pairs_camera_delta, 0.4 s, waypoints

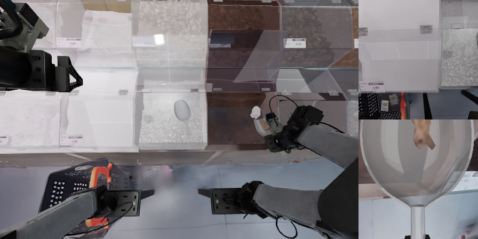R 412 102 584, 36 28 89, 91 -30 -28, 12. L -282 -91 322, -3 -5 100, 100 2 3, 92. Camera 671, 2 -43 -90

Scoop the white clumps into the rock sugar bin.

R: position x=-2 y=+11 z=+2 rotation rx=-1.0 ry=-0.4 rz=-0.7 grip=-12 | L: position x=+0 y=+0 z=+0 rotation rx=+0.1 ry=+0.0 rz=-0.1
